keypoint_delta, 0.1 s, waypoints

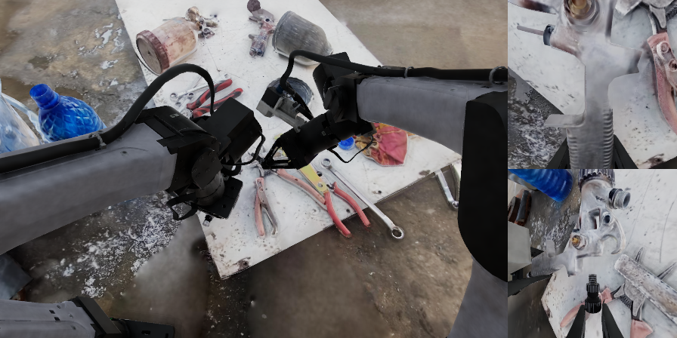R 3 498 276, -77 62 -10, 40 61 68, 14. L -103 504 202, -7 98 17, 92 13 -37, 35. Camera 562, -4 88 46, 100 5 0

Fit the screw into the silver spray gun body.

R501501500504506509492490491 L498493502466492527531500500
